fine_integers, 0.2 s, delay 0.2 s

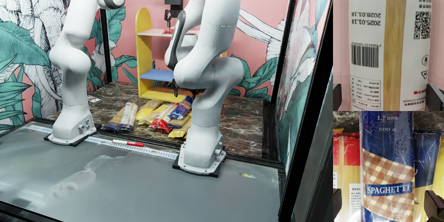R 303 -136 117, 13 7 -99, -6 -100 -8, 85. L 624 15 429, 5 0 -100, 2 100 0, 85. Camera -897 -459 598, 86 30 -41, 33 -94 0
30283,-13644,11692,-30620,939,-2042,8492,62427,1531,42854,245,30919,29,8459

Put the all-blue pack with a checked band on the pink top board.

30406,-13589,7835,-30594,941,-2097,8491,57656,1720,46195,250,30953,41,8495
